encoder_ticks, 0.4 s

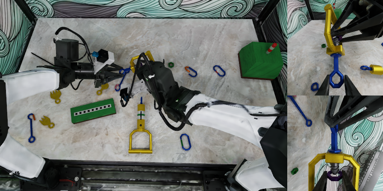R joints 48 95 51 19 22 -98, 363 4 160, 84 37 -40, 23 43 87, 23. L joints -11 102 52 7 60 44, 358 88 127, 19 -92 -33, -98 -17 -8, 24. Camera -2 -18 698, 42 3 -91, 2 -100 -2
2591,3134,2629,2261,2296,933,23,1925,3209,2640,2122,2726,2551,24

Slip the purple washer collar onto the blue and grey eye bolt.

2588,3135,2639,2241,2293,935,0,1925,3209,2640,2122,2726,2551,0
